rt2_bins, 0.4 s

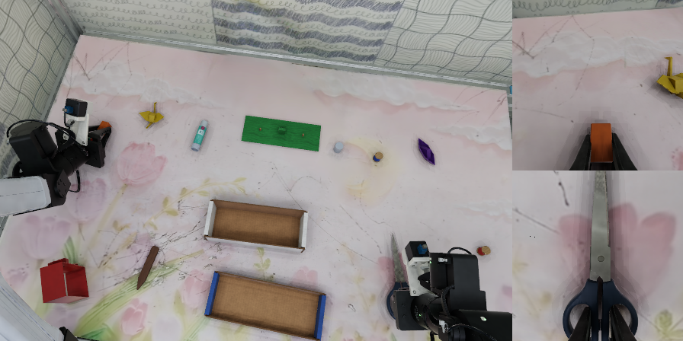R 203 -282 24, 17 3 -98, 17 -99 0, 18. L 478 417 14, 83 -14 -53, -16 -99 1, 18. Camera 150 12 767, 35 4 -94, 15 -99 1

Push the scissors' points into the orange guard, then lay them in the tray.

0 168 162 160 129 126 212 222 103 61 152 128 129 75 223
